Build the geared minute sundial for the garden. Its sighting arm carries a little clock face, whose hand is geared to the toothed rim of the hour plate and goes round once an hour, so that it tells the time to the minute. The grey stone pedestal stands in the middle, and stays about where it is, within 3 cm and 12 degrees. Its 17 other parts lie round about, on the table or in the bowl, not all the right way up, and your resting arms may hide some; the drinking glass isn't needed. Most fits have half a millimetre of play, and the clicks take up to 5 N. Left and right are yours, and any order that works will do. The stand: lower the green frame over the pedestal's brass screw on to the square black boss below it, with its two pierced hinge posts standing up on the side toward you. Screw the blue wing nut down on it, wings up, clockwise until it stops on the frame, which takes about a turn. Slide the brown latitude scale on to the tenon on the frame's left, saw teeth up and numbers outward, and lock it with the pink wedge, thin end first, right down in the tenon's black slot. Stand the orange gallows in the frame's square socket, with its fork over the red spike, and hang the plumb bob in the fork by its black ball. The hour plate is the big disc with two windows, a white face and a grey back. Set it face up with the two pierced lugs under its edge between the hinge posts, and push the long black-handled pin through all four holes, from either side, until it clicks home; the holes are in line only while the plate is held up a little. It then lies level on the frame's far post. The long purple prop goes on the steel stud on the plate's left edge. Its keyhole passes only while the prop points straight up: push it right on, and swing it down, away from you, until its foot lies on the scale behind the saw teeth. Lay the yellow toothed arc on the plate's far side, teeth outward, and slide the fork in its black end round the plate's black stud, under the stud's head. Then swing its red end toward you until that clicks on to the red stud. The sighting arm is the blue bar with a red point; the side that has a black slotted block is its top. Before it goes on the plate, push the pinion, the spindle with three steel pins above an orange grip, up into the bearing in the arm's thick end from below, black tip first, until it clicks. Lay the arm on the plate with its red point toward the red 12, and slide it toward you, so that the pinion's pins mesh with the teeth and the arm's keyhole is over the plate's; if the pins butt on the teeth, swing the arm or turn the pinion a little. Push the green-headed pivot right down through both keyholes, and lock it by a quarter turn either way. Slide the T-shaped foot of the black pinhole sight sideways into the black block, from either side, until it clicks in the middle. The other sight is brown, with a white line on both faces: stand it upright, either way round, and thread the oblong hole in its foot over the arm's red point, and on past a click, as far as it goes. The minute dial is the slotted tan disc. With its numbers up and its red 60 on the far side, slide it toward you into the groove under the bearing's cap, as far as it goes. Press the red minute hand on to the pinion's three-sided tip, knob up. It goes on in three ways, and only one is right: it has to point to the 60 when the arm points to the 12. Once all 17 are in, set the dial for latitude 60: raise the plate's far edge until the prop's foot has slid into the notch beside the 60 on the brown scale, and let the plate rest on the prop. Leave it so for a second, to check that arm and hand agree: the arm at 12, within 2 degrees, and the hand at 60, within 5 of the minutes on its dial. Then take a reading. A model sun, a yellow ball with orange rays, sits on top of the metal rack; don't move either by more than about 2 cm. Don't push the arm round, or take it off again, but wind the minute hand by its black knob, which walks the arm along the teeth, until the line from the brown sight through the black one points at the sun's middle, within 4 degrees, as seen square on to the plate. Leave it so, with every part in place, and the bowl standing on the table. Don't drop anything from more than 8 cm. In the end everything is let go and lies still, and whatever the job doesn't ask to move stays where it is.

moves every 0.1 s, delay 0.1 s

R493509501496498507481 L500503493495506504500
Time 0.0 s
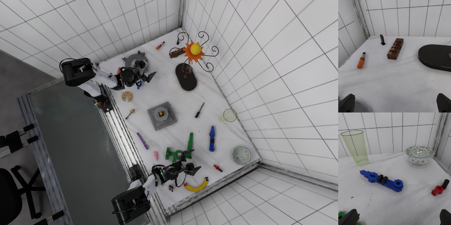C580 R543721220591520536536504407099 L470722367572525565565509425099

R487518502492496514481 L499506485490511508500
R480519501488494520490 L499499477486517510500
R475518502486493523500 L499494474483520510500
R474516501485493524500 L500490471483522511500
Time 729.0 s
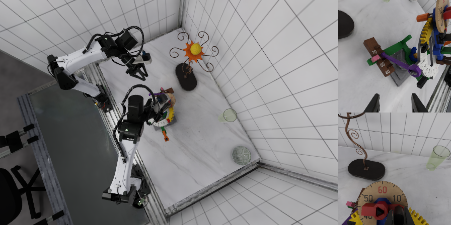C580 R501673290574550546555495417012 L468688332561560449477452416039

R485522490493498503490
R482522492493497503490
R482521495493496504490
R481520497494496504490
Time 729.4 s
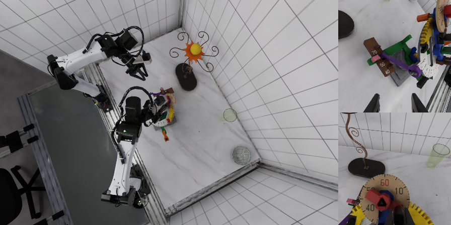C580 R498675290574549546555495417012 L468688332561560449477452416039

R480524501493495505490
R479528504492495505490
R479524507493495505490
R480519510495495505490
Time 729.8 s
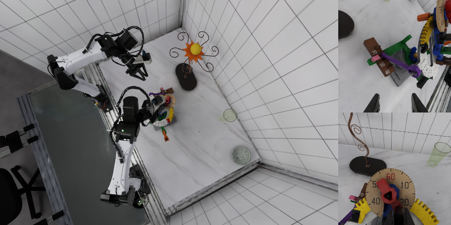C580 R495676290574549546555495417012 L468688332561560449477452416039

R483518511495495505490
R484517512496495505490
R485516514497495505490
R485515517497495505490
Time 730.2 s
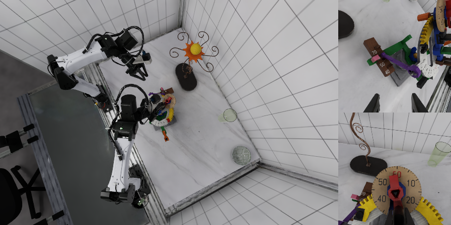C580 R494676292575549545555493417012 L468688332561560449477452416039

R487514519498495506490
R490512519499495505490
R494510515499496505490
R496508514499497504490
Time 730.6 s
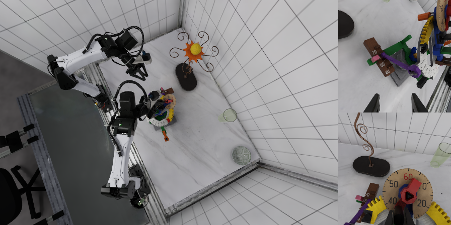C580 R493676296574549546555494417012 L468688332561560449477452416039

R501507514498497504490
R506506512498497504490
R508505510498497503490
R509504508498497503490
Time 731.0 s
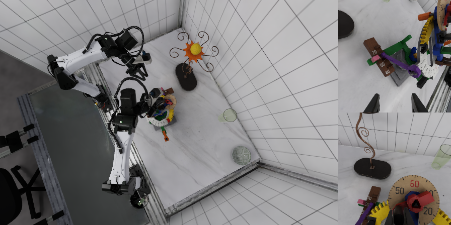C580 R495675298574549546555495417012 L468688332561560449477452416039

R511502507498498502490
R513500505498499501490
R515499503498500500490
R516498500499501500490
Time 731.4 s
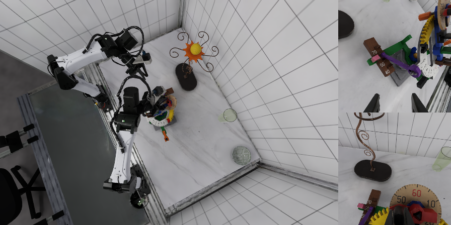C580 R497673299574550546556495417012 L468688332561560449477452416039

R517497498
R517497496498501499490
R517492492499501499490
R516487489500501498490
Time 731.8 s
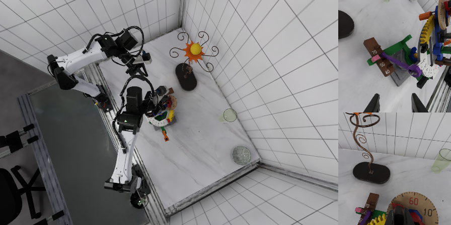C580 R501671299574549546555495417012 L468688332561560449477452416039

R515488488
R515487487502501498490
R514489485
R512491485501501499490
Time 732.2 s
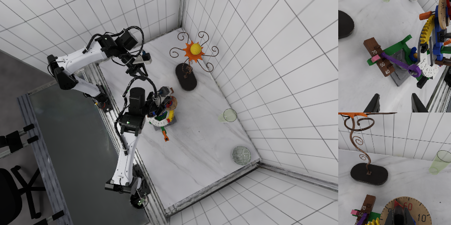C580 R504670297574549546555495417012 L468688332561560449477452416039

R510492487
R508494487
R508495485499501499490
R508496483
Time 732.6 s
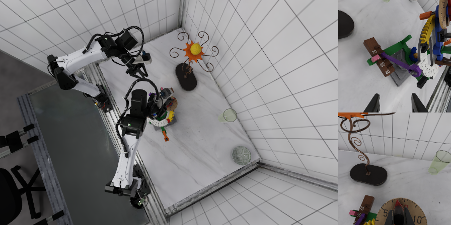C580 R505670296573549547555496417012 L468688332561560449477452416039

R507496486
R506496488
R505497490
R505496490
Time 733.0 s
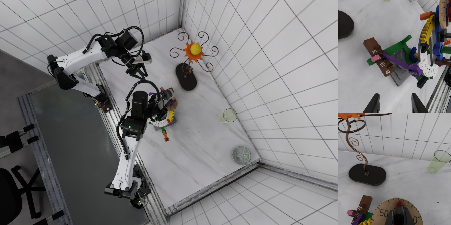C580 R505670295573549547555496417012 L468688332561560449477452416039

R504496490
R504496490
R504496490
R505497490
R505496490
R504497491
R503497492
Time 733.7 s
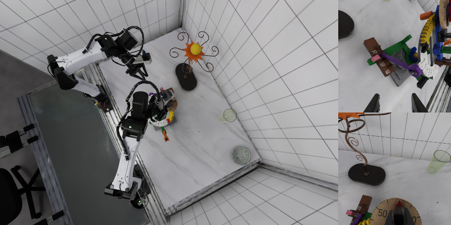C580 R506670294573549547555496417012 L468688332561560449477452416039

R503497492
R504496492
R504497492
R504496492
R503496492
R503497492
R503497492
R503497492
R503497492
R504497492
R503497493
R502497495
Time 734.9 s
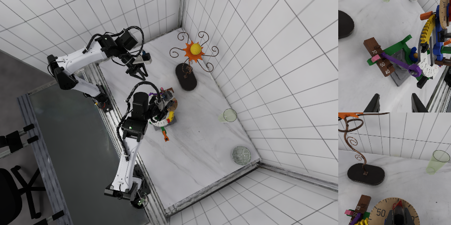C580 R506670293574550546555495417012 L468688332561560449477452416039

R502496496
R502496496
R501498498
R500500500500500500490
R500500500500500500520
R500500500500500500520
R500499500500500500516
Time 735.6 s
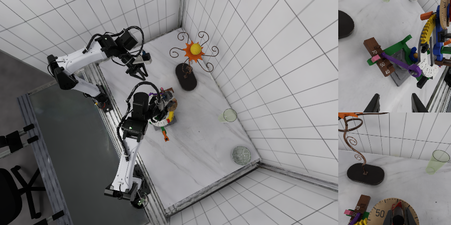C580 R507671292574551545555494416031 L468688332561560449477452416039

R497495503
R496493504503499499500
R496493505503499499500
R496493505503499499500
R496492505503499499500
R496493505503499499500
R496492505503499499500
R496492505503499499500
R496492505503499499500
R496493505503499499500
R496493505503499499500
R497492504503499499500
R498493504503499499500
R498493504503499499500
R498492504503499499500
R497493504503499500500
R497493504503499500500
R497493504503499500500
R497492504504499500500
R497492504504499500500
R498493504503499500500
R498493504503499500500
R498493504503499500500
R497493504503499500500
R497493504503499500500
R498493504503499500500
R498493504503499500500
R498493504503500500500
R498492504503500499500
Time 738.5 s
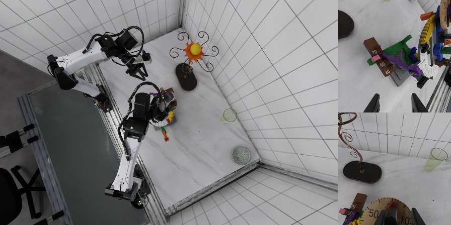C580 R507672292574551544555493417031 L468688332561560449477452416039

R498493504503500499500
R498494503503499500500
R498494503503500500500
R498494503503500500500
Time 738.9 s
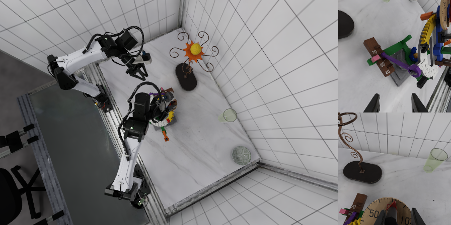C580 R507672292574551544555493416031 L468688332561560449477452416039

R498494504503499500500
R498493503503499499500
R498494503503499499500
R498494503503500500500
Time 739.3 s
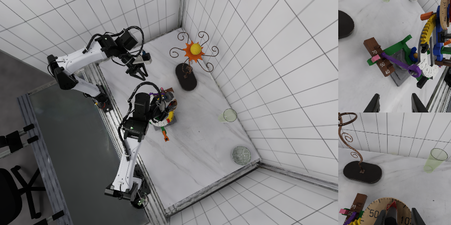C580 R507672292574551544555493417031 L468688332561560449477452416039

R498494503503500500500
R498494503503500500500
R498494503503499499500
R495493505
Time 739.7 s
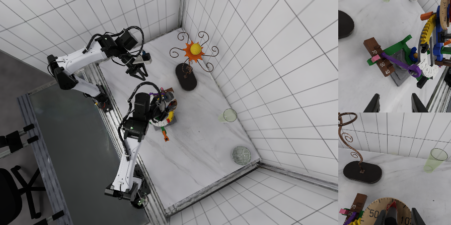C580 R507672292574551544555493417031 L468688332561560449477452416039

R493493505502498499500
R492493505502498499500
R495493504
R497493504
R499493503
